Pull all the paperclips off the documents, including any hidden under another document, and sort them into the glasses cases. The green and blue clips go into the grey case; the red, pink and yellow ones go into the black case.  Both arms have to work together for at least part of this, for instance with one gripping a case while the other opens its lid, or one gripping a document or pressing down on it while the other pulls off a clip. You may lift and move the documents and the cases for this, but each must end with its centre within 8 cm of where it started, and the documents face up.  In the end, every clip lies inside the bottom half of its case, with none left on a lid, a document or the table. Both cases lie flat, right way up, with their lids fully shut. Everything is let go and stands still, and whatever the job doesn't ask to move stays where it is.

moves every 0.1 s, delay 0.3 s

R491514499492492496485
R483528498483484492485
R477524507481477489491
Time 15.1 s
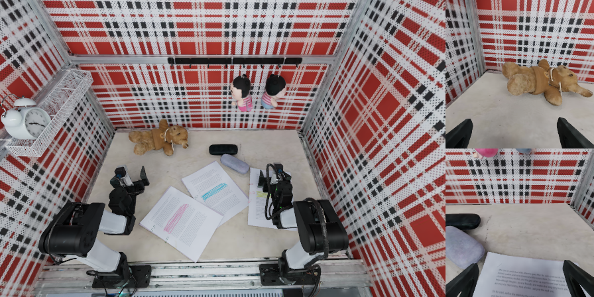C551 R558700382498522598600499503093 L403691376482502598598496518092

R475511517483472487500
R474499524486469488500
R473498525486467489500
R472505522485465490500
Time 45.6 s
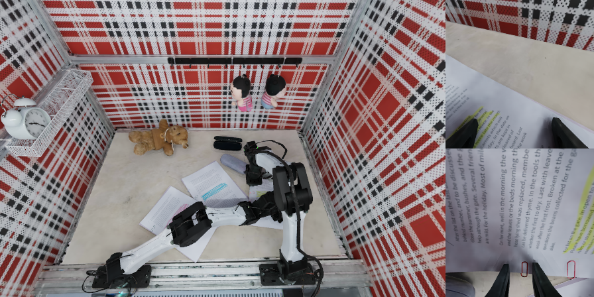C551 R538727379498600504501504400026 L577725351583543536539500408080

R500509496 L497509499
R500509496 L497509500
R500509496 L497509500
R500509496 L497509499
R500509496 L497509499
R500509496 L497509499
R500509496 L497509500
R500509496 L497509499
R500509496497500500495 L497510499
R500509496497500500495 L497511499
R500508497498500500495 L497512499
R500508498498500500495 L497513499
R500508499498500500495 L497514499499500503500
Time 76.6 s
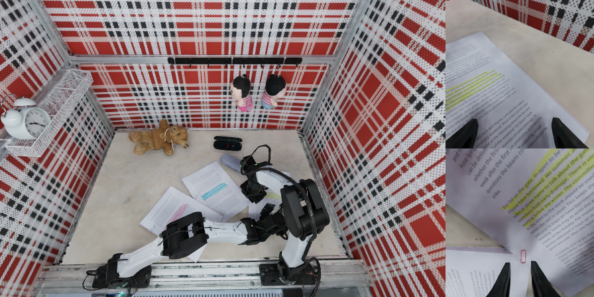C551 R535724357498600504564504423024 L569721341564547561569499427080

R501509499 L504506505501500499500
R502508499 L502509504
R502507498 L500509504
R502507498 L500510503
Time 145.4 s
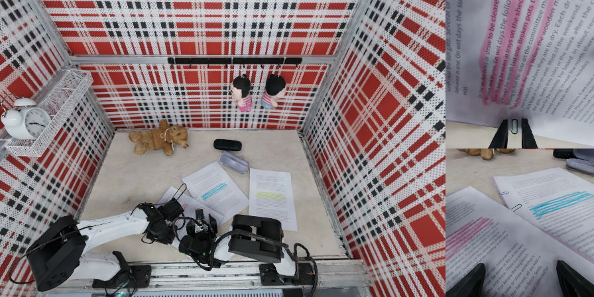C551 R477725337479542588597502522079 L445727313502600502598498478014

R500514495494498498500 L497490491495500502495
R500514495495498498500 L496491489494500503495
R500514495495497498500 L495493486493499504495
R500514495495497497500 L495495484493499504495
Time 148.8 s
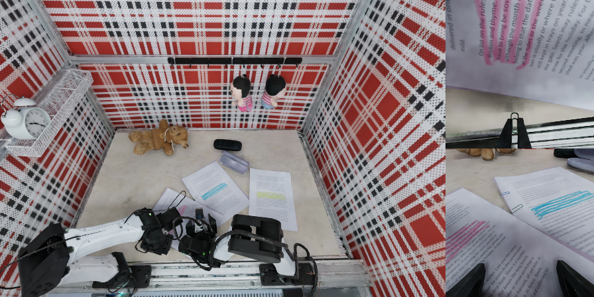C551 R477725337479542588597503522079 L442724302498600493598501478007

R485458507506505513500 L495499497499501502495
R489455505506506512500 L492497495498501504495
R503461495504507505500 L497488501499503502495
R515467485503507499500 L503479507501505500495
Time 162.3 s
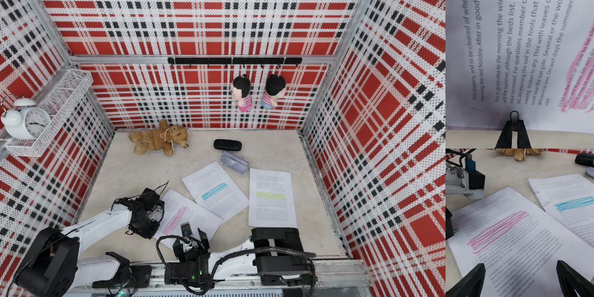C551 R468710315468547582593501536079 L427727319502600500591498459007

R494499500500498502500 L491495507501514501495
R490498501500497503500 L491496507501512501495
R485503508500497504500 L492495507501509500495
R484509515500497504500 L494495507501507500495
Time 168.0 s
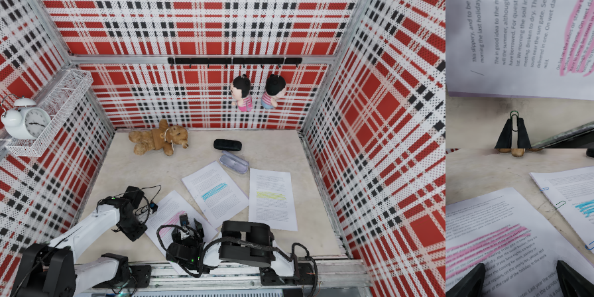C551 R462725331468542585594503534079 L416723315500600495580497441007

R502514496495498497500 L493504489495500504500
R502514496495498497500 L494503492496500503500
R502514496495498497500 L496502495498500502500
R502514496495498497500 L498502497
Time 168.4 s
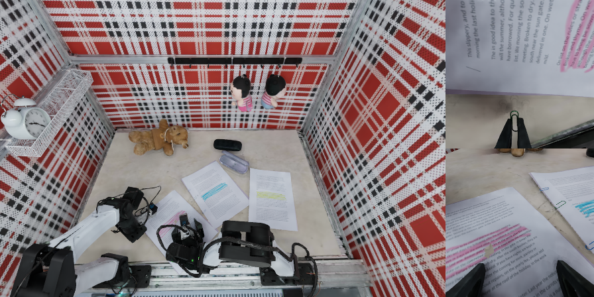C551 R462725331468542585594502534079 L416723314499600493580497440007

R502514496495498497500
R502514496495498497500
R502514496495498497500
R502514496495498497500
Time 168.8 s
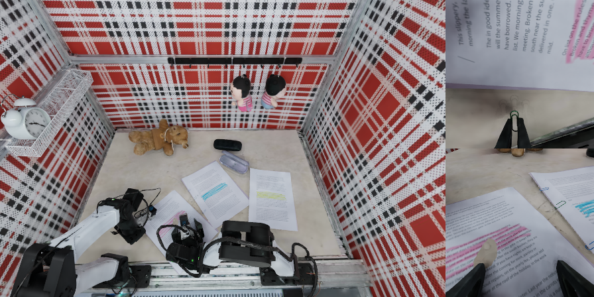C551 R462725331468542585594502534079 L414724312497600491580497440007

R498500499499500501500 L501494499499497500490
R493486503502502506500 L501488497499494501494
R488471505503503510500 L512479514505492500495
R483457507505505514500 L524470533514491500495
R489457503504506511500 L545468552521495498495
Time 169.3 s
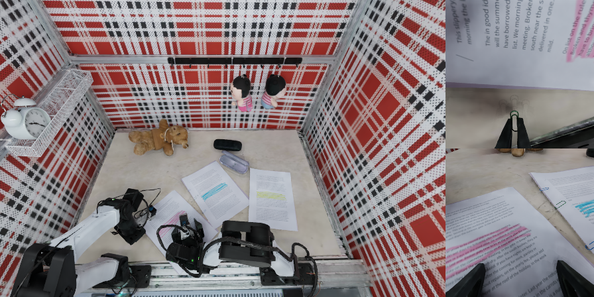C551 R462725331468542585594502534079 L414724311496599490581497441007

R496457499503507509500 L559471559523496496495
R510457485502506504500 L569476563523497494495
R520456473502505501500 L574478567525496492495
R527452469502506502500 L577477570526495489495
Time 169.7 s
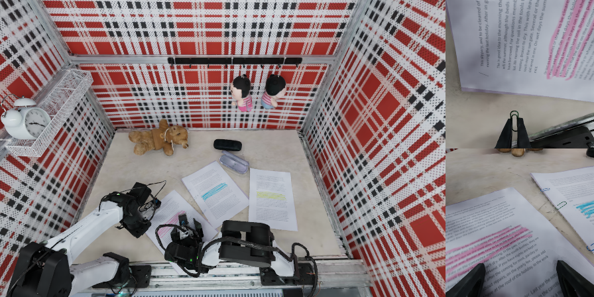C551 R461725331469543585594502533079 L423716319496600500581503442007

R535454474502508502500 L578476571527495487495
R548458503503516504500 L580475572527495485495
R557460525504522505500 L583474572526496483495
R564463544505527507500 L584473572525496481495
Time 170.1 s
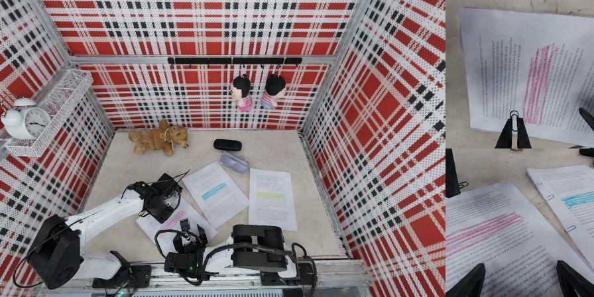C551 R467720322472549583594497533079 L444712336500598518579511440007

R568465557506530508500 L584472573525497480495
R567469559507530508500 L584471571524497478495
R565473556508529507500 L585470570523498477495
R549475544508523507500 L585470568522499476495
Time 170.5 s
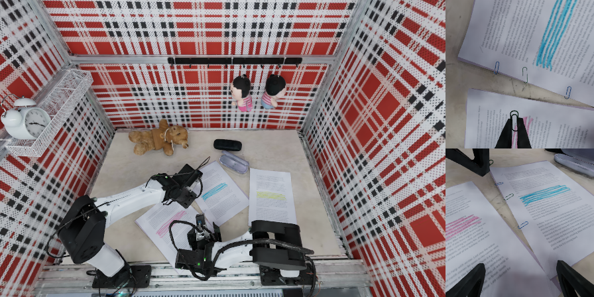C551 R486716328490552585599495515079 L467709354511592536581513443007

R535476534509517507500 L585470567521499475495
R515474520509509507500 L580473563519499476495
R501473512510505507500 L576476560518500477495
R494472509510502508500 L562481548514500480495
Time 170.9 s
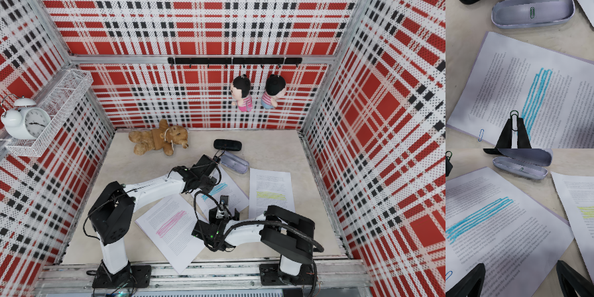C551 R508716344516553583599493485079 L490706373525582551583509445007

R492472509510502508500 L550486538512501483495
R492472509510502508500 L536492527509501487495
R492472508510502508500 L529496521507501489495
R493474508510502507500 L525503519506501491495
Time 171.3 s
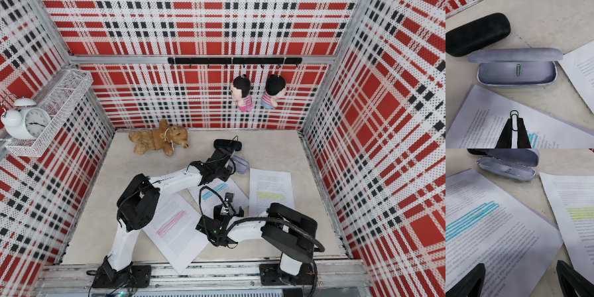C551 R512717346520553582598492481079 L508706389535571561584504446007

R494479507508502505500 L523507519505501491495
R495487506505501503500 L523509520505501492495
R497494503503501502500 L523508520505501492495
R499498501 L522504519505501492495
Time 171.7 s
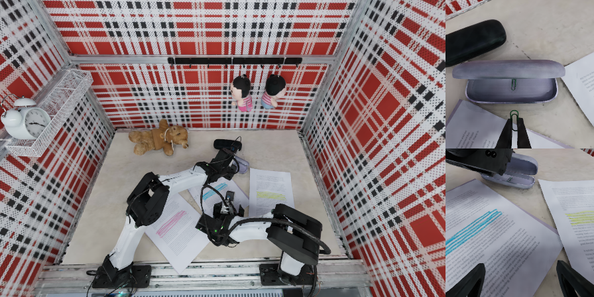C551 R511712347519550584598497480079 L512711394537569562584503446007

L520502519505500492495
L518497517505500492495
L517493516506500492495
L514489514506500492495
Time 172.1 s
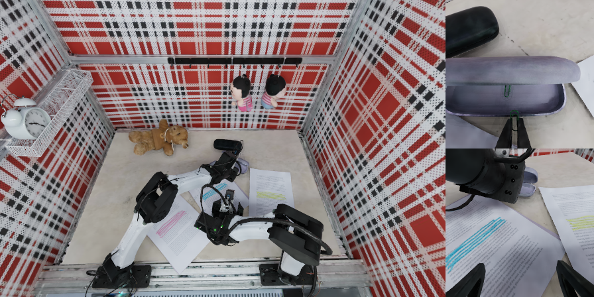C551 R510710348519547586598500479079 L515720396537569562584503446007

L513487513505500492495
L512487511505500493495
L512488511505500493495
L511489510504500493495
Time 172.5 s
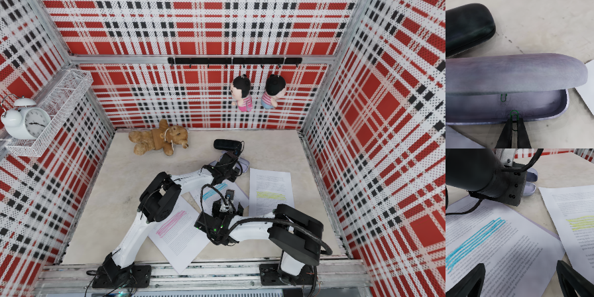C551 R510710348519547586598500479079 L517722398538569562584503446007

L511489510504501493495
L510489509504500494495
L507490507503500495495
L504493505502500497495
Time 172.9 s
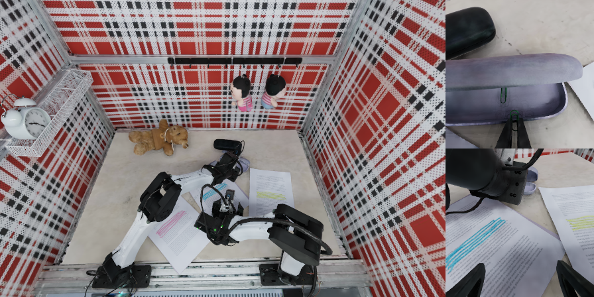C551 R510710348519547586598500479079 L518721399539567563584502445007

L501497502
hold
hold
L499502499
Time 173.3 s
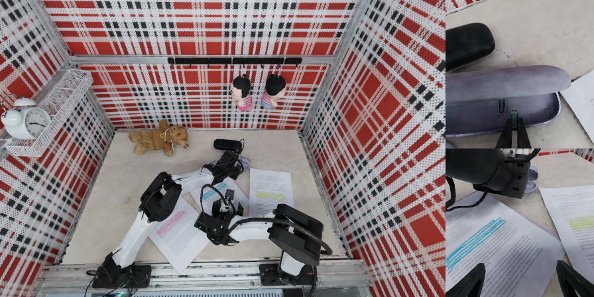C551 R510710348519547586598500479079 L520719401542563565584500445007

L499502499
L499502499
L499502499
L500502499
L499502499
L499502499
L499502499
L499501499
L500500499
hold
L501495500501500499495
L502492501502500498495
L501488499503500498495
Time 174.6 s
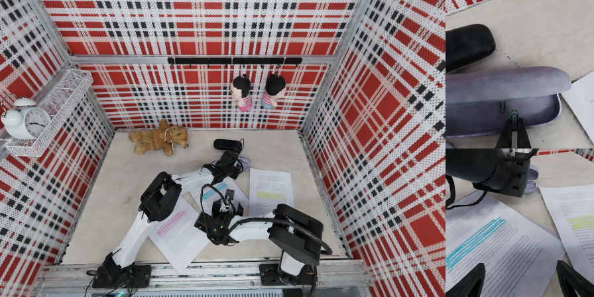C551 R510710348518547586598501479079 L520719401542563565584500445007

L499485496503499498495
L496482490503499498495
L493478485502499498495
L489469480502499498495
L486464477502498498495
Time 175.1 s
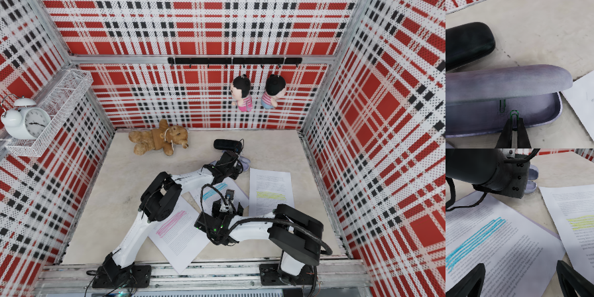C551 R510710348518547586598501479079 L519720400542564564584500445007

L488462478502496499495
L490463481501494500495
L499464495502492499495
L505467506502490499495
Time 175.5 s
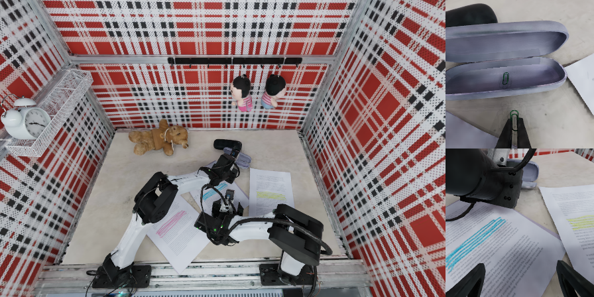C551 R510710348518547586598501479079 L514720394540567562584500446007

L513469517504491498495
L519474524505492496495
L513502518502494499495
L507525512499495502495
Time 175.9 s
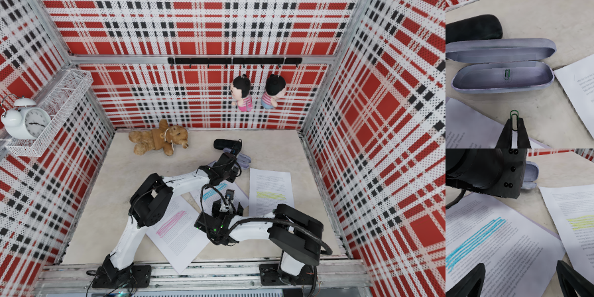C551 R510710348518547586598501479079 L516711394538566565587499451007

L502533508498497504495
L502529508499497503495
L502518508
L504511508
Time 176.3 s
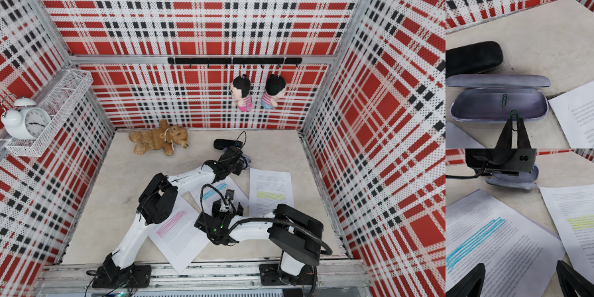C551 R510710348518547586598501479079 L521710400537562569589498454007

L503505508503498500495
L503502508503498499495
L502498507503498499495
L501495506503498499495
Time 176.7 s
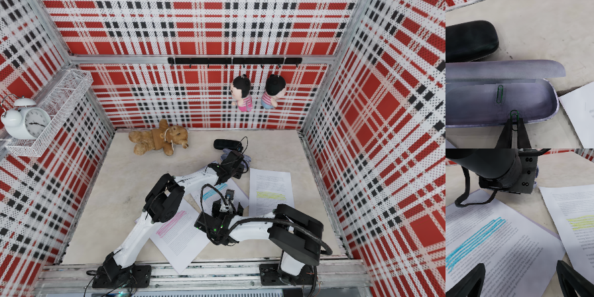C551 R510710348518547586598501479079 L522719401535566567589499454007

L500493506503498499495
L500494505503498499495
L500495505503498499495
L500495505503498499495
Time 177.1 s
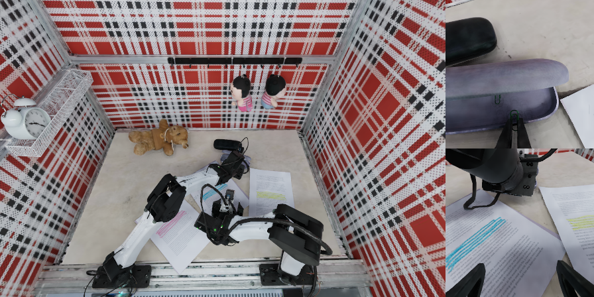C551 R510710348518547586598501479079 L522720402535566567589499454007

L499496504503498500495
L500496503
L500498502
hold
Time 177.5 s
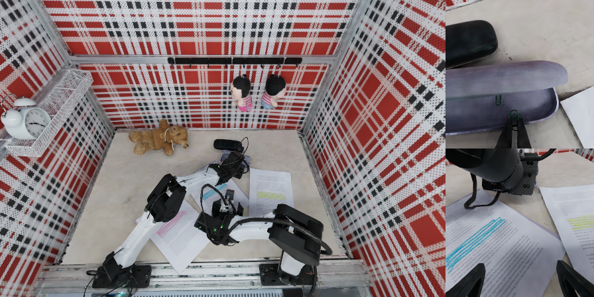C551 R510710348518547586598501479079 L522720402535565568589499455007

hold
hold
hold
hold
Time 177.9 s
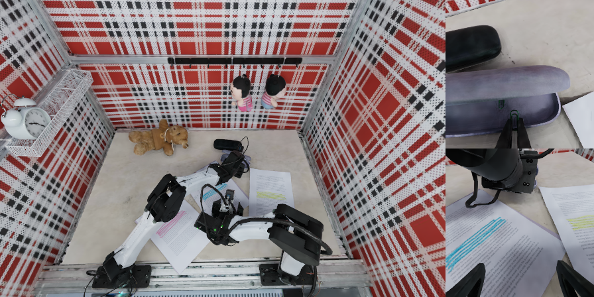C551 R510710348518547586598501479079 L522719403534563570590500456007

L501499499
L501498499
L501494500501500498495
L502492500
L500489497501500498495
L498487493
L495484486
L490480480501499498495
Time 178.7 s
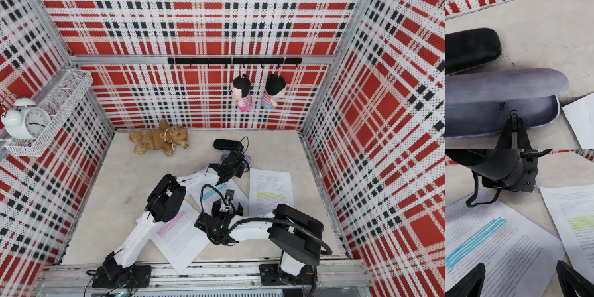C551 R510710348518547586598501479079 L522719404534563570590500456007

L488468476502498498495
L489458474504497497495
L495453483506495495495
L498454491508494495495
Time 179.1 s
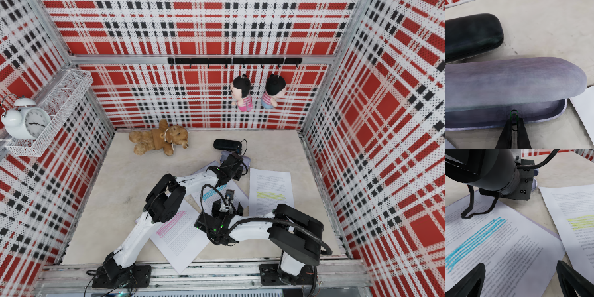C551 R510710348518547586598501479079 L519722400532565569590501457007

L504463506508493494495
L507474514508493495495
L509485519506494495495
L510501521504496496495
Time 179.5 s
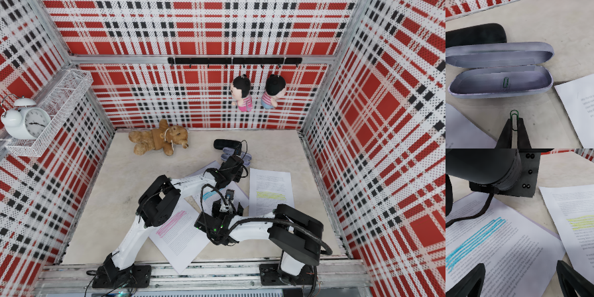C551 R510710348518547586598501479079 L519714395531561573592501460007

L505521517
L503531514499498502495
L501526513
L501516515
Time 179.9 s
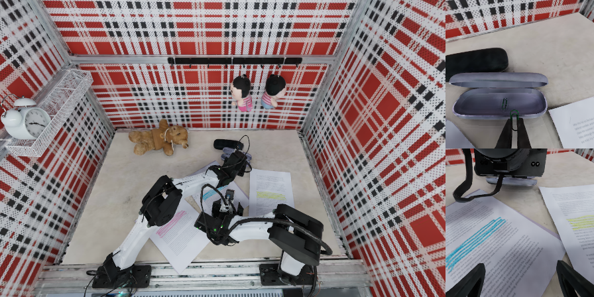C551 R510710348518547586598501479079 L523709401531554578593499464007

L500507512
L499503510
L498502506
L497501504
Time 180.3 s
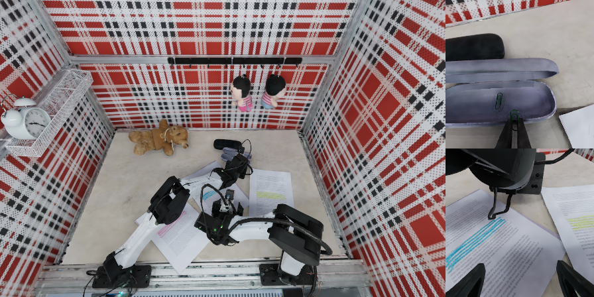C551 R510710348518547586598501479079 L524718404529556578594500465007

L497501503
L497501503
L497500503
L497500503
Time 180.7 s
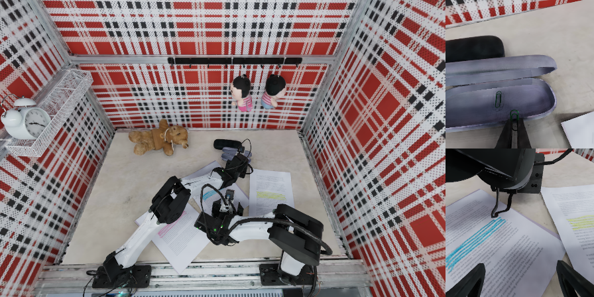C551 R510710348518547586598501479079 L525719405529555578594500466007

L497500503
L498501502
hold
hold
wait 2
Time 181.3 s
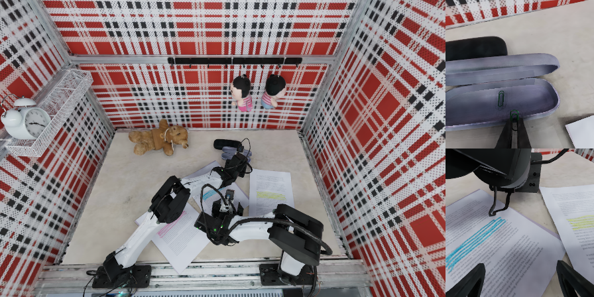C551 R510710348518547586598501479079 L524719406528555579594500466007

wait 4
L501498499
L502496499501500499495
L501495497
L501494496
L499492493
L496490490499500501495
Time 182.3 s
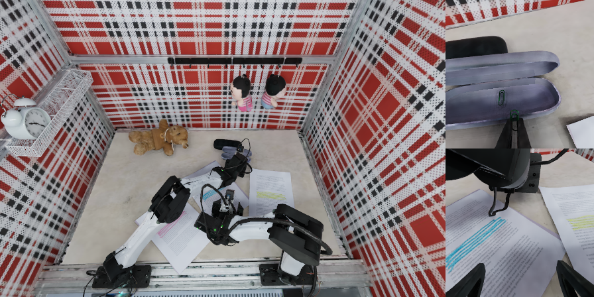C551 R510710348518547586598501479079 L524719407528555579594500466007

L494484488
L494473488
L496462487
L499454488
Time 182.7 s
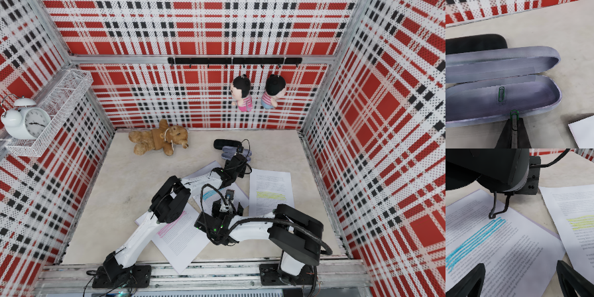C551 R510710348518547586598501479079 L523721406528556578594501466007

L499457489502500497495
L498466489
L496476491
L496482492
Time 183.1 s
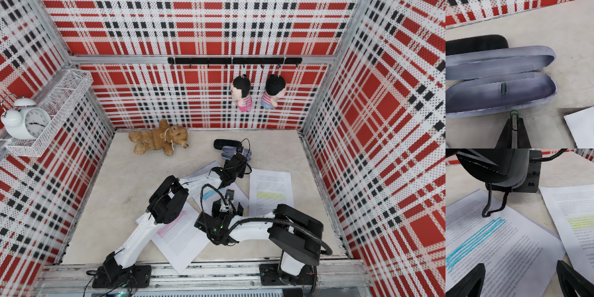C551 R510710348518547586598501479079 L523716404528556578594501466007

L496483493
L497482493
L497481494
L497481494
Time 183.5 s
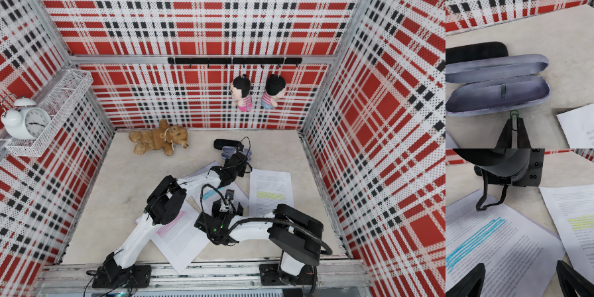C551 R510710348518547586598501479079 L523713403529555578594501465007

L498481495
L499485497
L499493499
L499503499
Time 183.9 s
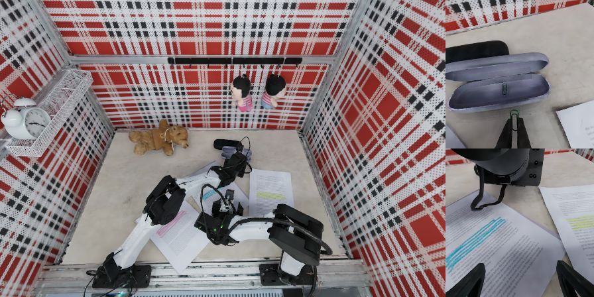C551 R510710348518547586598501479079 L522711402529556578594501465007

L498508499
L499507499
L500505500
L500503501
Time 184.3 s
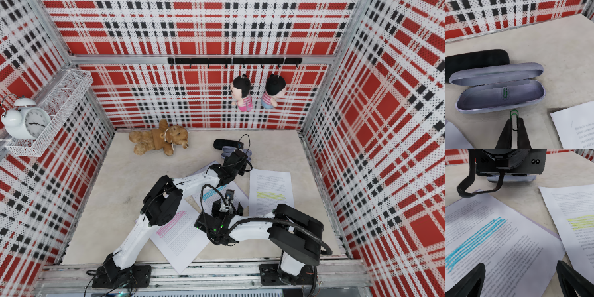C551 R510710348518547586598501479079 L522707402529554579594499466007

L501503501
L501503501
L501503501
L501503501
L501503501
L496503504499498501495
L492504507499495501495
L485504513499493501495
L482504519499491501495
L480507525499490501495
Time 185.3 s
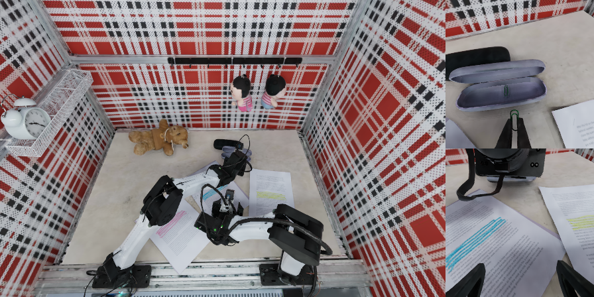C551 R510710348518547586598501479079 L522708401528555579594500466007

L479509529500490500495
L483515527499492501495
L489520523499495501495
L495522518499497501495
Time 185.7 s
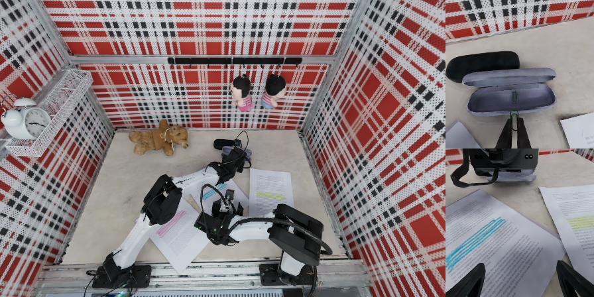C551 R510710348518547586598501479079 L518706406523554581596499473007

L498523513
L499519509
L499514507
L498509506
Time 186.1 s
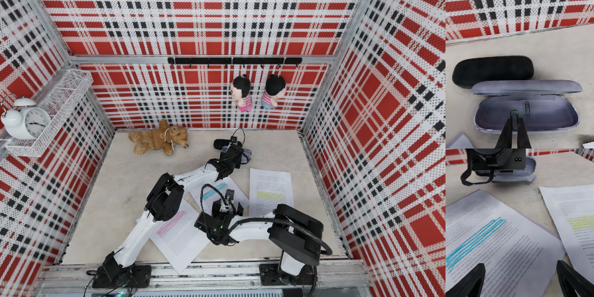C551 R510710348518547586598501479079 L515710413519554582598499478007

L498506506
L498505506
L498505506
L498505505
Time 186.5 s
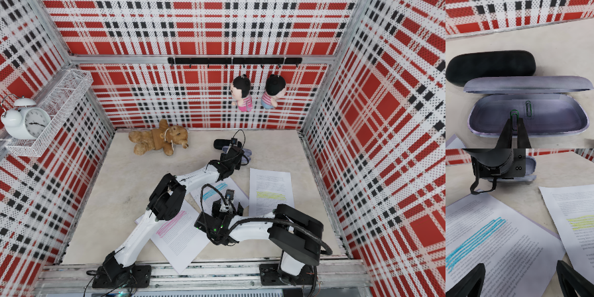C551 R510710348518547586598501479079 L515714413518555581598500478007

L498505505
L499503503
hold
L502498500
L502497500
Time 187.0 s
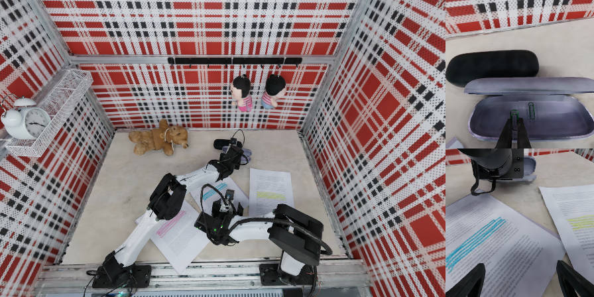C551 R510710348518547586598501479079 L515715414517555581598500479007

L502498500
L501499499
hold
hold
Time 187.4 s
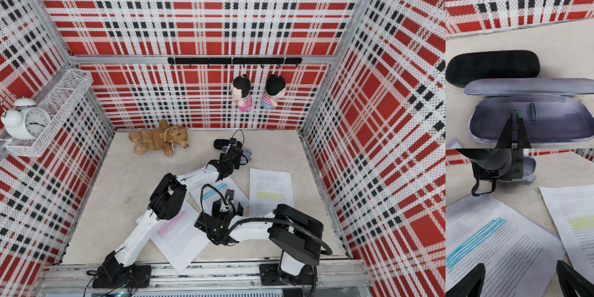C551 R510710348518547586598501479079 L515715415517555582598500479007

hold
R493499505501498502500 L500500499499500500520
R487498510502496504500 L501500499499501500520
R488505518502496505500 L501498499500501500515
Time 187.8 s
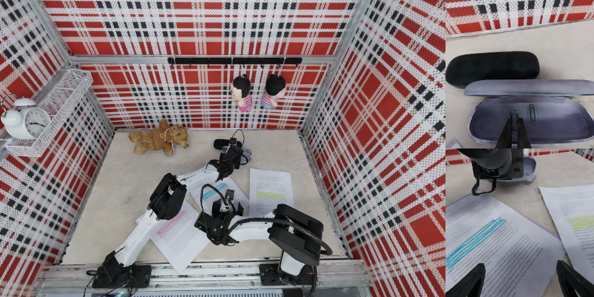C551 R510710348518547586598501479079 L515715415517555582598500479007

R493513525502496504500 L501497499
R504525530501498501500 L501495499
R510533530499499498500 L500492499
R508532526 L499487498
